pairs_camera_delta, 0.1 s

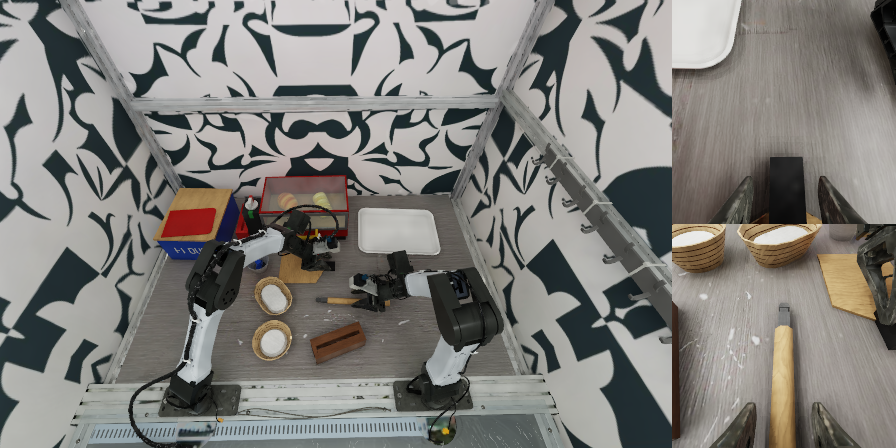R 60 237 907, -83 33 45, 3 -78 63, 42. L -28 134 986, 70 46 54, -2 78 -63, 46. Camera 884, 0 -63 -78

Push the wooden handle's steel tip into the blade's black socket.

R: position x=-2 y=+9 z=+10 rotation rx=-0.3 ry=+1.3 rz=+0.4 | L: position x=+2 y=+9 z=+11 rotation rx=-0.5 ry=-1.0 rz=-0.5 grip=-1
